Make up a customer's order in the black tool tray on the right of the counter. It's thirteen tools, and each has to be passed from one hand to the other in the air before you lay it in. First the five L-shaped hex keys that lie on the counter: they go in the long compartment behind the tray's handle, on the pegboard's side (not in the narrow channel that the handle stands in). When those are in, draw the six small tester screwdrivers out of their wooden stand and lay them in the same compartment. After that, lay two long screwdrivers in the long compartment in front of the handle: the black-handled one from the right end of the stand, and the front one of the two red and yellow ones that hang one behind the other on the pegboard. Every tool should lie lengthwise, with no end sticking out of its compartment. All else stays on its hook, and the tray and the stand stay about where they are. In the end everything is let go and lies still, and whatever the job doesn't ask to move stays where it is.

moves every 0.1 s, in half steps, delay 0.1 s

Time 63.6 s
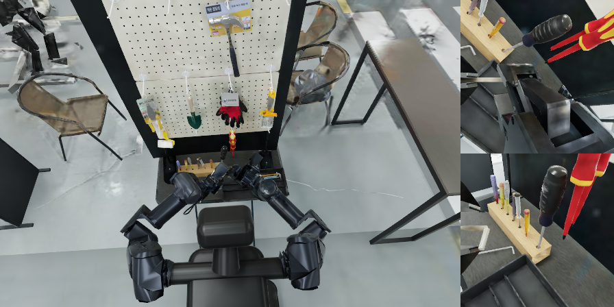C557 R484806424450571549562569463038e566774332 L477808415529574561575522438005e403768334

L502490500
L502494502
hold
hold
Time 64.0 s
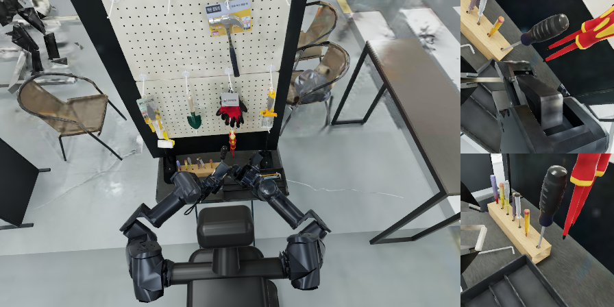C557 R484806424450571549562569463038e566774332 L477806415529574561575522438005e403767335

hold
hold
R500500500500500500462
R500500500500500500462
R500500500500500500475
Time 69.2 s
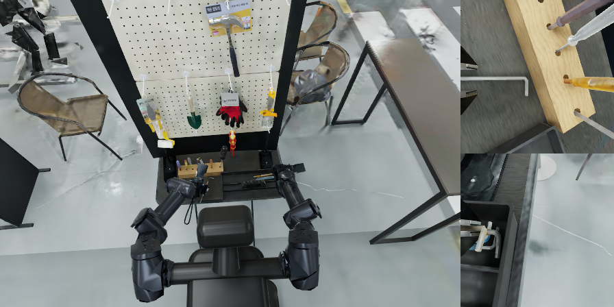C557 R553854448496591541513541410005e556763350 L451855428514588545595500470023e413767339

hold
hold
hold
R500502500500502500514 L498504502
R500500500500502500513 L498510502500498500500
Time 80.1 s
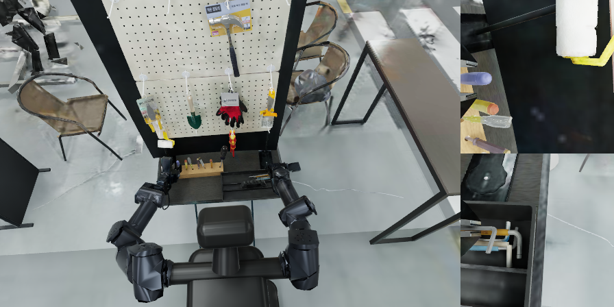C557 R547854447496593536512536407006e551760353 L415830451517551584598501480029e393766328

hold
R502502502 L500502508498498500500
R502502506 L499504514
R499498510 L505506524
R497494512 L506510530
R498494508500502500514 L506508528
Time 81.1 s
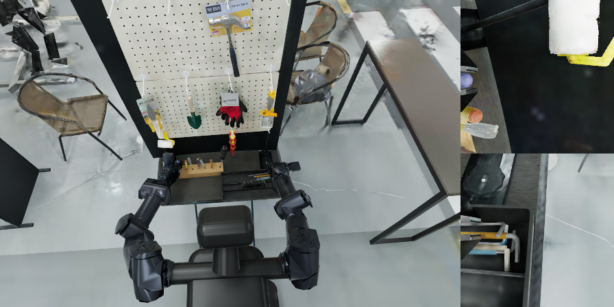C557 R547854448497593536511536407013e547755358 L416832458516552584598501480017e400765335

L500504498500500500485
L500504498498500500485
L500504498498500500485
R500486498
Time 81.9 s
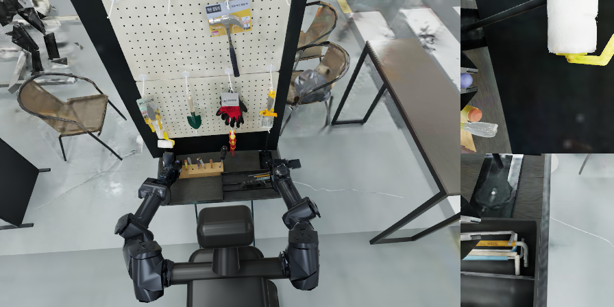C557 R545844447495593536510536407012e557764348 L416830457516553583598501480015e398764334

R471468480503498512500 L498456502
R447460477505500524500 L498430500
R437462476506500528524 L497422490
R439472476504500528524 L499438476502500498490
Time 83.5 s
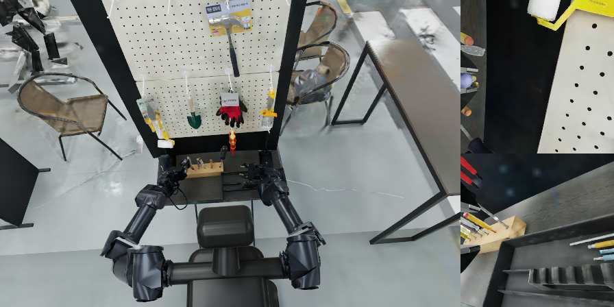C557 R501820434440564547484548414036e559779326 L435808443535538585590461480015e390770316

R447476483505498522500e505504488 L543488483503500476490
R449478481505498520500 L545488483504500474490
R441474478505498524500 L549488481502500468490
R453482481503498520500 L541492484501500476490
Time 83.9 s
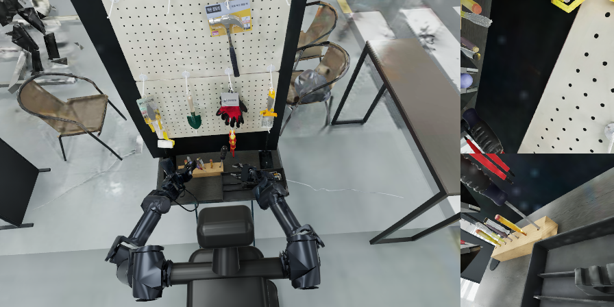C557 R491814432430552549477548415036e558780324 L443806440541530586582446480015e393774313

R471488488503500514500e508500498 L541490482502498474490
R476488493503500512500e514496501 L553482479504498464490
R486496493 L562486474504500466490
R496496498 L551488477502500472490
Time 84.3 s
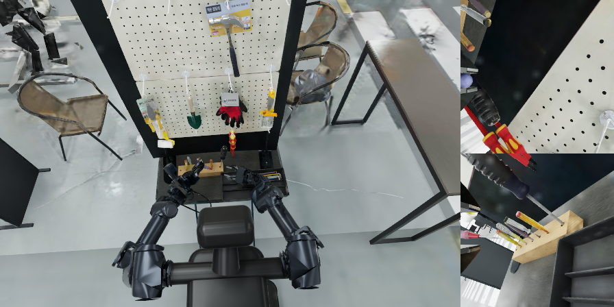C557 R483811429424543549472547416036e558780323 L455803435547517587566428478015e399779309

L539486484501500480490
L529486486501498490490
Re514496505 L523486485500498494490e517510485
Re514494505 L521488485
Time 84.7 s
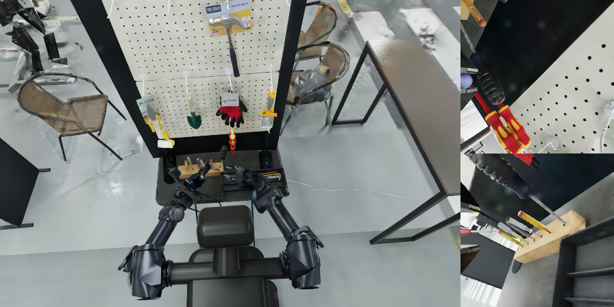C557 R483811429424543549472546416036e558780323 L462800432548512587559422478015e404781306

L515490489500500498490
L512490493
L512492493502500498490
L512492493
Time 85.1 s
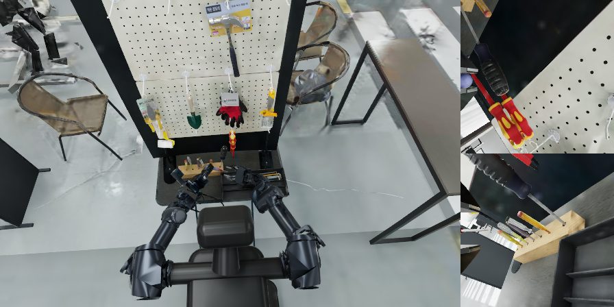C557 R484811429424543549472547416036e559780323 L465799431548512587558422478015e405782304

L512494493500500498490
L510492493
L506494494
hold
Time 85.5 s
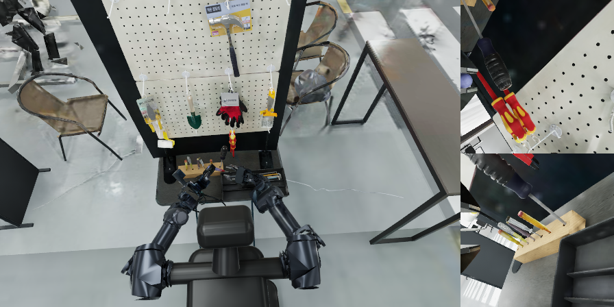C557 R484811429424543549472547416036e559780323 L467798429548511587557421478015e406783303

hold
hold
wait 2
R500500500500500500464
R500500500500500500464
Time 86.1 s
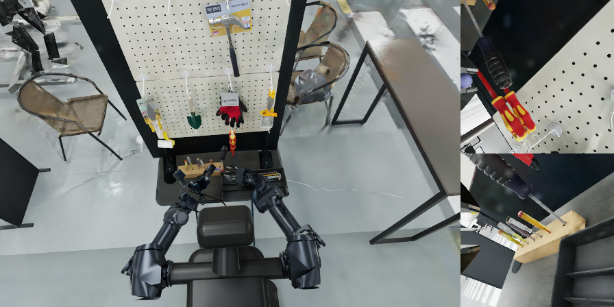C557 R484811429424543549472547416030e559780323 L467798429548511587557421478015e406783303

R500500500500500500477
hold
hold
hold
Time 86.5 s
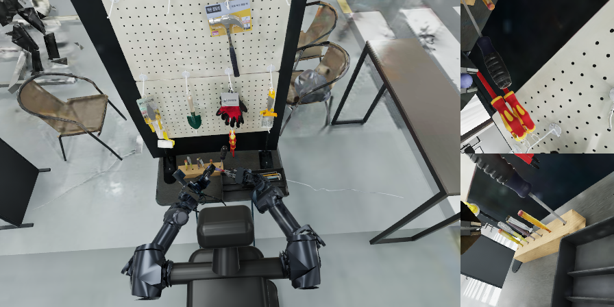C557 R483812429424543549473547416003e559780323 L467798429548511587557421478015e406783303

hold
L498500498500500498514
L494500496500500498514
R508506502498500494498 L479500489500500504511
R514512499497500488498 L461498484500500508500
R524522503495500478498 L446514497497498520496
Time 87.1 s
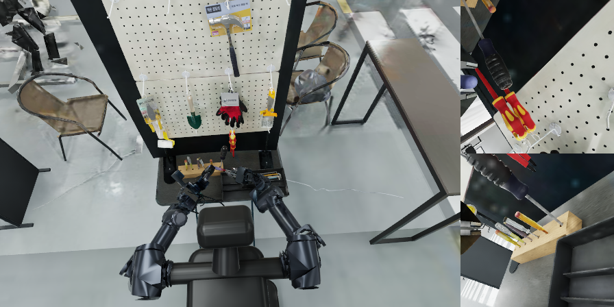C557 R486812430427547549473547416003e560779324 L464797427548512587559422478027e403782302

R532534506492500469498 L441532512496496532495
R533536514492498467498 L442536527498496536500
R529536520492498467498 L446540531496496536500
R519526515495500478498 L465526522497496524500
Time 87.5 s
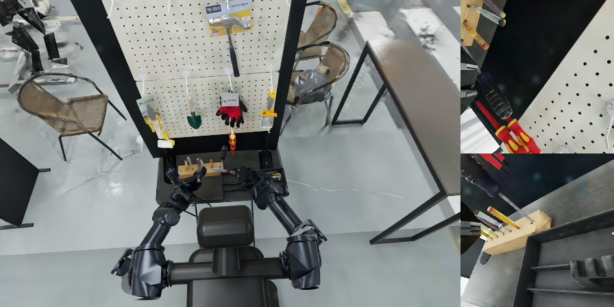C557 R492819432438563547483547414003e561777328 L453805430542524587575436482023e398779303

R517526515495498476498e504480534 L464524524499496524500
R527540518492500467498e499474544 L456538527496498532500
R523526517495500476498 L464526524497498524500
R519526517493498478498 L464522524499496524500
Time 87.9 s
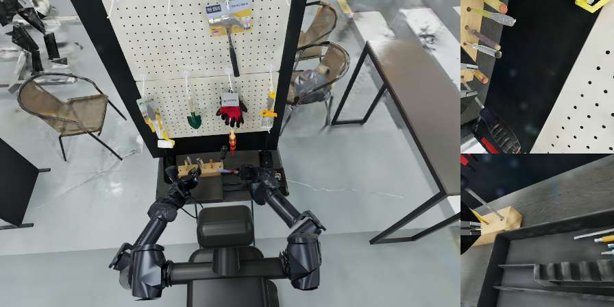C557 R497825436452576544491546412003e561773336 L445812435534535587587453486023e395777309

R527540520490500469498 L456536527498496532500
R515526517495500478498 L465528522497498524500
R513524517495498478498 L464526524497498524500
R527538518492498469498 L454536529496496532500
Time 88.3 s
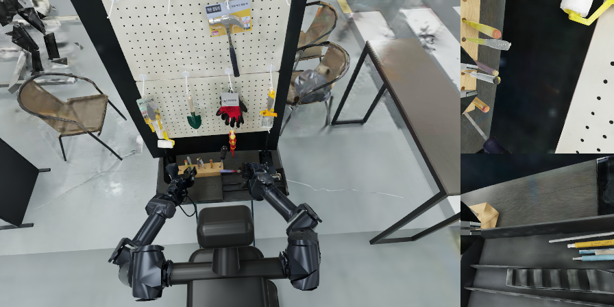C557 R502831439465584541498543410003e558770341 L438818438526542587594468488023e395775313

R517526515493500478498 L464526524499498524500
R513528517495500480498 L468522524499498522500
R517540515493500476498 L464532528496496528500
R513534513493500480498 L470526524497498524500
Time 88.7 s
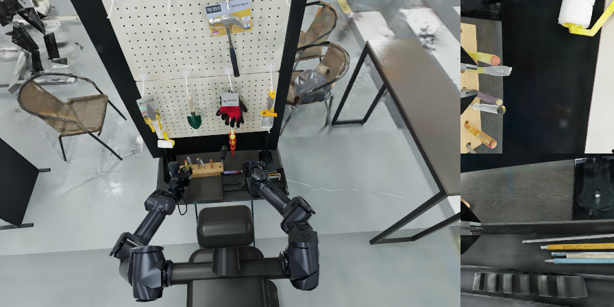C557 R508840443483592537506538408003e551766348 L429826443513549586599490491023e396773318

R503528510497498490498e470476524 L483516521499500514500
R502530506e477482519 L487514519499498510500
R506530504498498494498 L491512517500498508500
R502524502 L493508516500500508500
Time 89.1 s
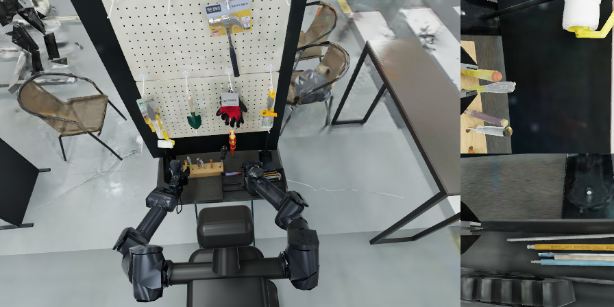C557 R509845445487593536508537407003e545762352 L426830446508551586600497492023e398772322

R498518500 L493506514500500506500
R500518500500500498498 L495504512500498504500
R500518498 L495506510500498504500
R498516498498500498498 L495506510502500506500
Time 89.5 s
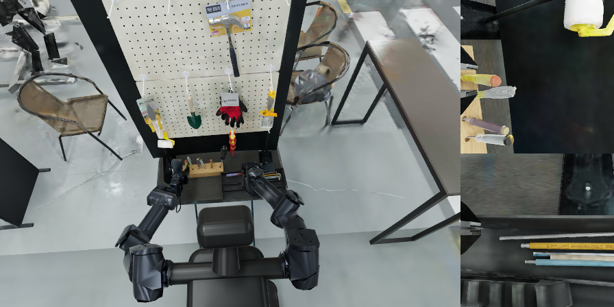C557 R509848446488593536508537407003e541761353 L425832448506552585600501492023e399772325

R498516500 L493504510
R498510500 L498502508500500502500
R498504498 L498498506
L500496504
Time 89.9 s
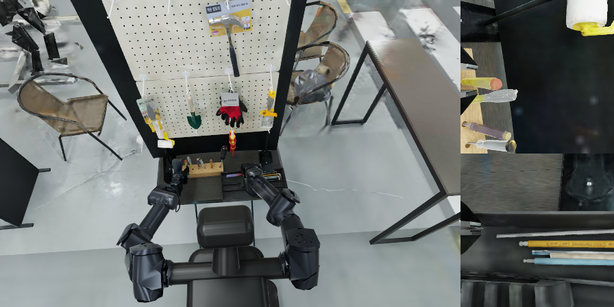C557 R509851446489593535508536407003e537759354 L424833450505552585600504492023e401772326

hold
hold
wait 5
R500502500500500498514 L502502506
R500502500500500498513 L503504510
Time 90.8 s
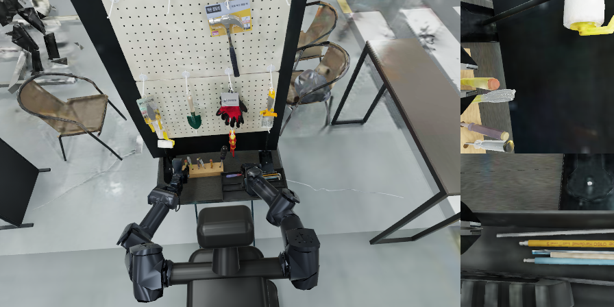C557 R509851445490593535509536407004e537759354 L424833450504552585600504493023e401771327

R500498502500500500510 L507504520500500500500
L506504528498498502500
R502492500 L506502532
R502486498 L506502532
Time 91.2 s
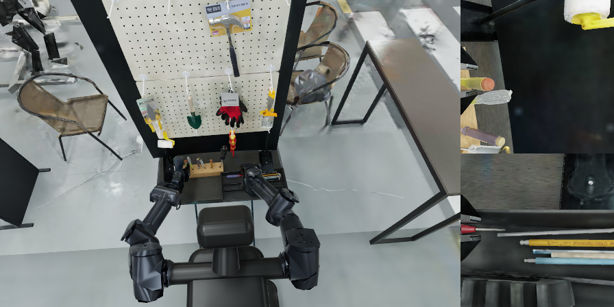C557 R509851446490593535509536407014e537759354 L425834454503553585600505493023e405771331

R500474492 L503502524
R501466486500500502500 L503500516
R493458484502498508500e565512486 L502498508502500498477
R489458481503498512500e565508486 L502498504502500498477
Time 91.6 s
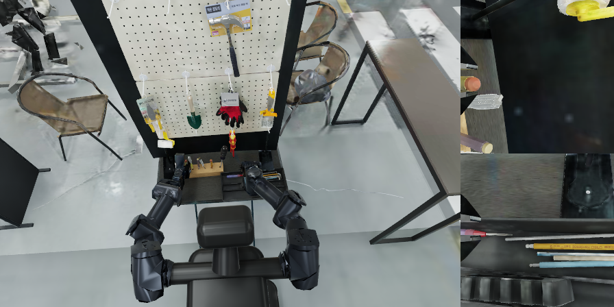C557 R507843444487593535507536407014e547762351 L425835458503553585600505493015e409769335

R487462483505498514500 L500500500500500500486
R479470481505500520500 L502500500500500500486
R477474481505500524522 L502486500500500500486
R477474481505500524522 L504472502
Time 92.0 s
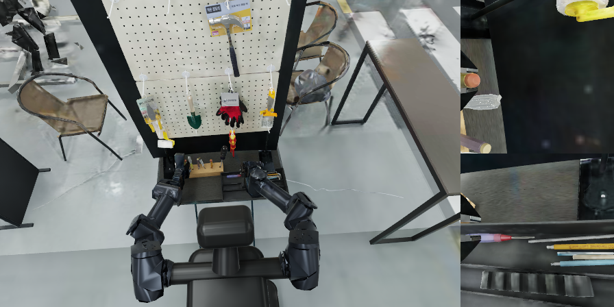C557 R503835441474588539503541409022e557765347 L425834458503553585600505494015e408769335

R479476483505500522514 L504446502
R477478483505500522500 L506432500
R487486487503500516500 L504442502
R485484487503500516500 L505450484502502496490
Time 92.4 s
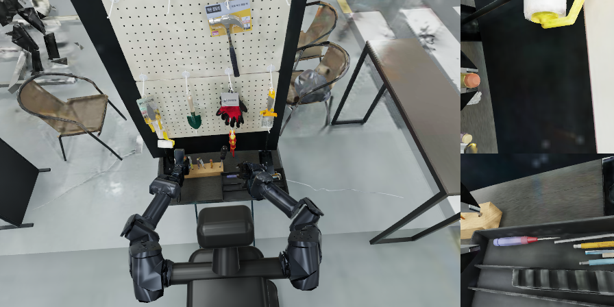C557 R498829438461582542497544410036e561768343 L426823459503553585600505494015e403768333

R479478487505500520500 L504448464
R485486489503500514500 L502462472
R487486487501500516500 L516476469503502486490
R479476485505500522500 L529480458504502474490
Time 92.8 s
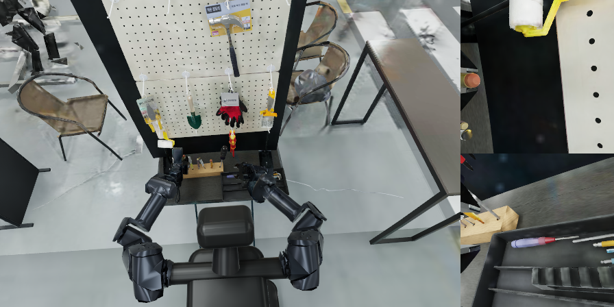C557 R494825436451575544492546412036e564770339 L428815453506552585600500493015e397769328

R477472483507500524500 L537482458506504466490
R477476481505500524500 L544484469506504462490
R477474483505500524500 L544486471506502460490
R477474483505500524500e486528463 L548484473506502460490
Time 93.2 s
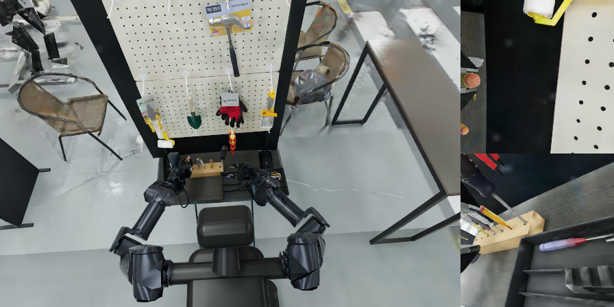C557 R489819434439564547485548414036e565772334 L436811447519545587597478490015e395772320

R477476483505500524500e480530461 L548486471506504460490
R471476480502500528500 L548484473506504460490
R477478483503500524500 L544486473504502460490
R481482487503500518500 L546484473506502460490
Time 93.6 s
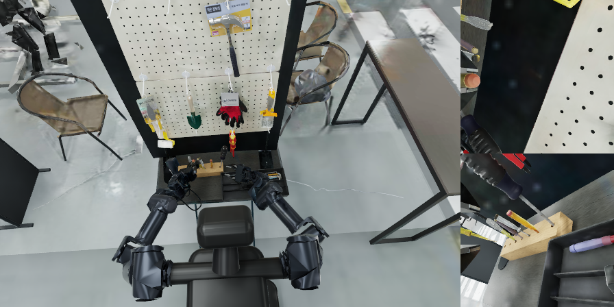C557 R484812430428549549476548416036e563777328 L447807441535531588584449485015e399777313

R485490491501500512500e481516479 L546484473506504460490
R490492493502500508500e479514483 L548486473504504460490
R494498496500502506500 L546482473506502464490
R500504496 L542482475506502470490
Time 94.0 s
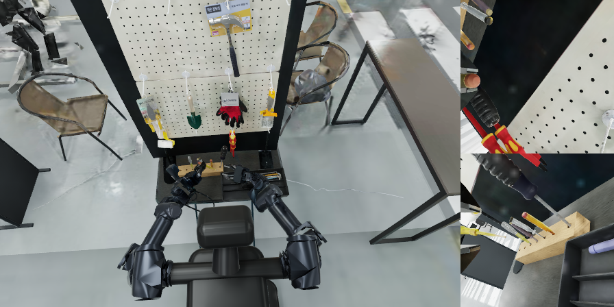C557 R482810429425544549473548416036e561779325 L456803436543518588569430480015e403780308

L529490482501500480490
L521488485501500488490
L519486485502500494490
L519488487
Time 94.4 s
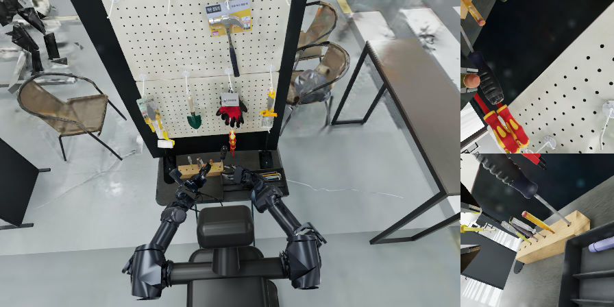C557 R482810429425543549473547416036e561779325 L462801433546511588560423478015e407783305

L517490489500500496490
L515490491
L513492491
L513492491
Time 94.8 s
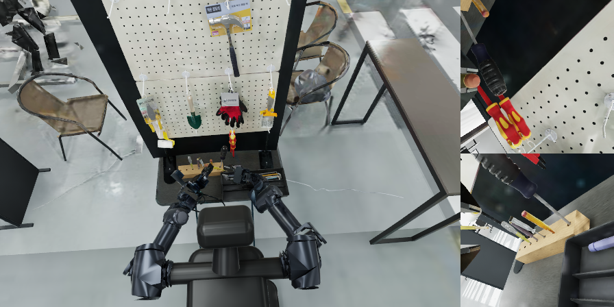C557 R482810429425543549472547416036e561779325 L465799431546510588558422478015e408783303

L513492491500500496490
L510494493
L506496494e492498502
L502498498e490496503
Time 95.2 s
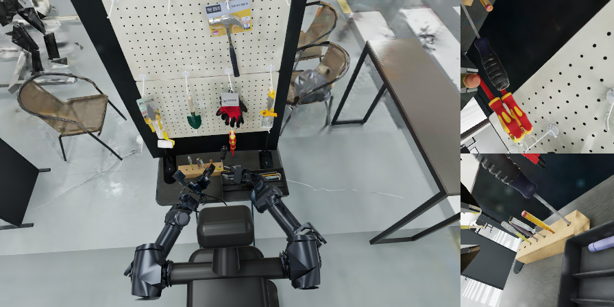C557 R482810429425543549472547416036e561779325 L467798429546509588557421478015e409784302

hold
hold
hold
hold
R500500500500500500464
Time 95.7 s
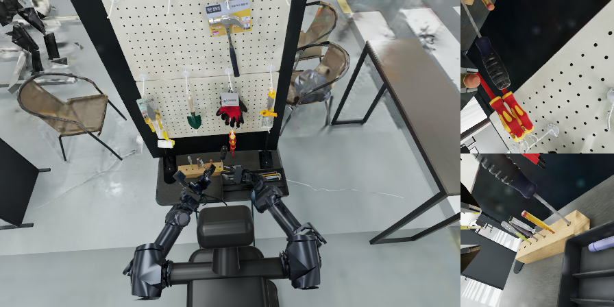C557 R482810429425543549472547416036e561779325 L467798429546509588557421478015e407783302

R500500500500500500464
R500500500500500500477
hold
hold
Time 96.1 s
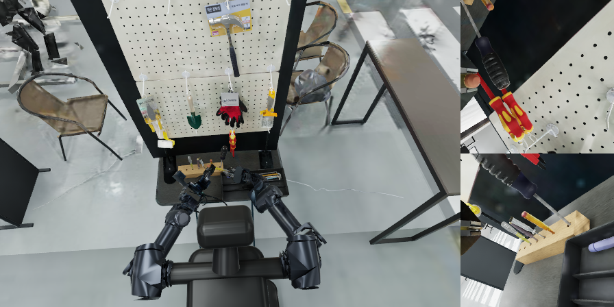C557 R482810429425543550472547416004e561779325 L467798429546509588557421478015e407783302

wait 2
L500498498500500500514
L498498496500500500514
R508506500498498494497 L487498483500500502511
R514512501497498490497 L476502470
R530520508497498478497 L461514480497500512500
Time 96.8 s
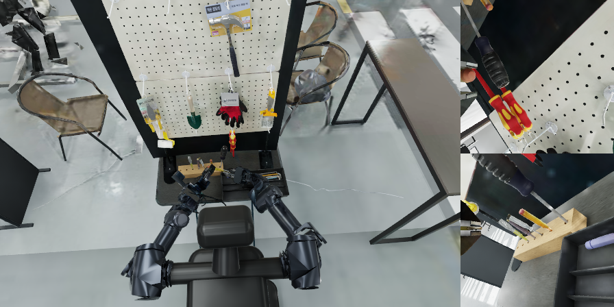C557 R483811429426546548474547415004e561779325 L465797427546509588557421478027e405783301

R539528512496498470497 L452524495497502522500
R539530520496498468497 L449532519496502530500
R535532524496496468497 L452538535496500532500
R523522519497496478497 L468526530497500522500
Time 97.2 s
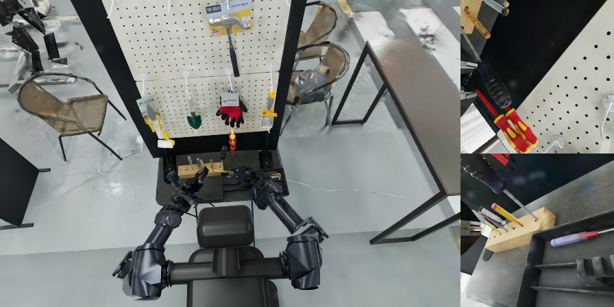C557 R491820431438565544487547413004e563776330 L455803429544520588571433479027e398780302

R525522522497498476497 L470528528497502524500
R533532524496498470497 L462538536496502530500
R523522521497498478497 L466528530497500524500
R523522523497498476497 L468528530497502524500
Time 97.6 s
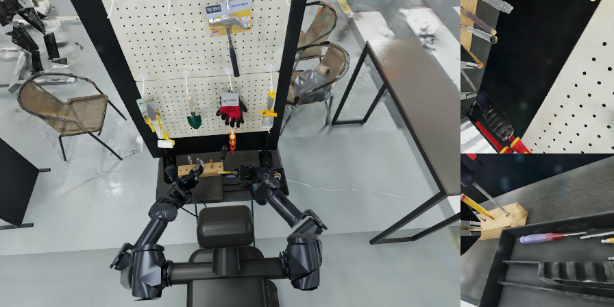C557 R496825434449575542496546412004e562773335 L449808435541528587580444480027e396777308

R529532524494496470497 L462538536494502530500
R521520521497498478497 L468528530497500522500
R521518523497498478497 L470526530497502522500
R527532522494496470497 L462540534494502530500
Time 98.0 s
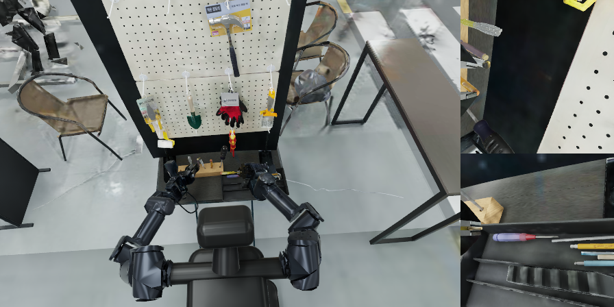C557 R501831438463584538506543410004e560769341 L442814441536537586589458481027e395774315

R521522521497498478497 L466526530497500524500
R519524523499498480497 L472528530497500522500
R525536522497498476497 L470538532494502526500
R517528519497498480497 L476530529497502522500
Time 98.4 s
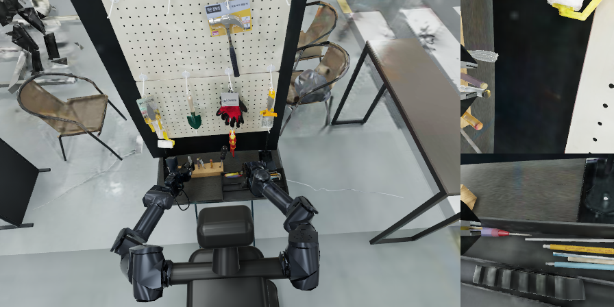C557 R507840441480592534515537409004e554765347 L434822448528546584595477481027e396771323

R505522516499498490497 L487522521499500516500
R503524512 L493522516497500510500
R504526508500500498497 L495520514498500508500
R502522506 L495514512498500508500
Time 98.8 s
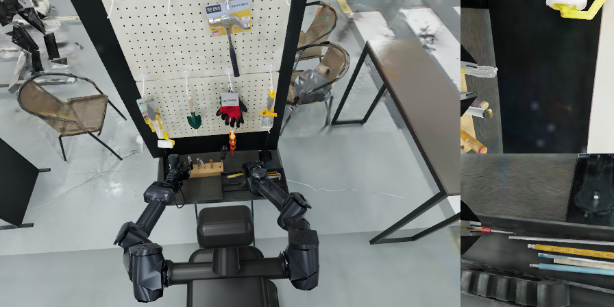C557 R509845443484593533518536408004e548763351 L432826452524549584597485481027e399770327

R498514506500500498497 L500514508
R500512506 L498512506500502504500
R500510506e487484513 L498512506500500506500
R502510506500500498497e487484513 L498512506
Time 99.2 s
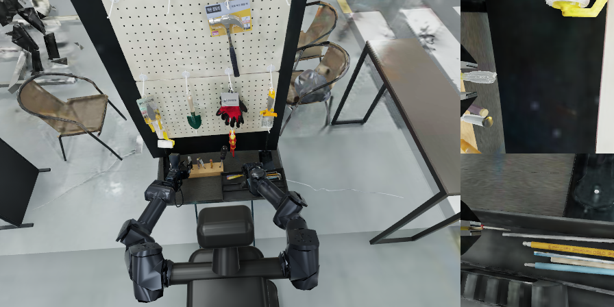C557 R508849443484593533517535408004e544761352 L430828454522550583597489481027e401769330

R507508510502500494497 L500510506498500504500
R502506508 L498510504
R496502504 L502506502
R500498504 L502504498
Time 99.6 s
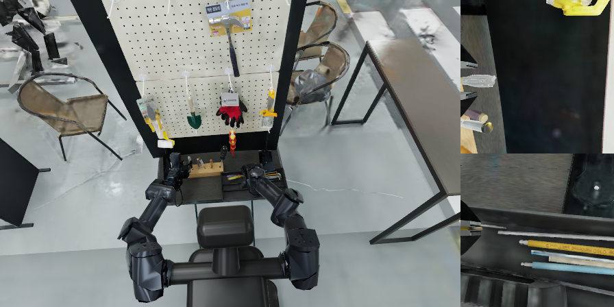C557 R509851444487593533518535408004e541760354 L430829455521551583598490481027e402769332

R500496504
R500496504
R500496504 L500504498
R500496504 L500504498
R500496504
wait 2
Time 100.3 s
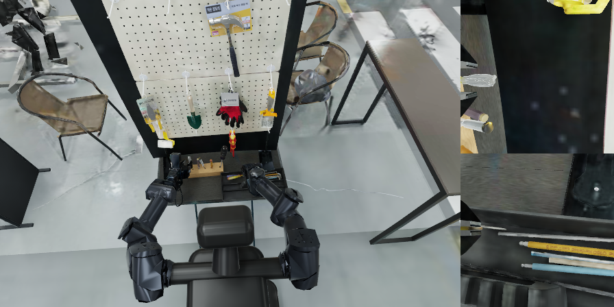C557 R509851445486593533518536408004e541760354 L430829455521551583598490481027e402769332

hold
hold
R500500500500498500514 L502504506
R500500500500500500512 L503506512
R502500500500500500509 L508504529500500502500
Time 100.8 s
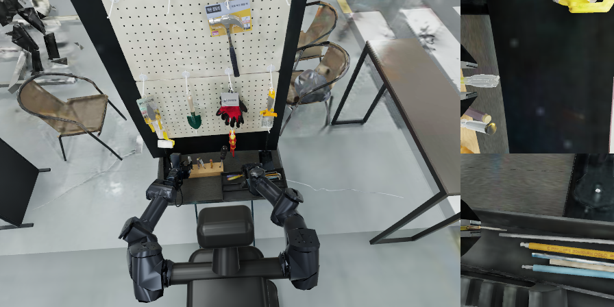C557 R509851445486593534519536408009e541759354 L430831455521552583598490481027e403768333

L510506539
R500494496 L510502535
R500484494 L504500526
R501472490 L501498516500498500473
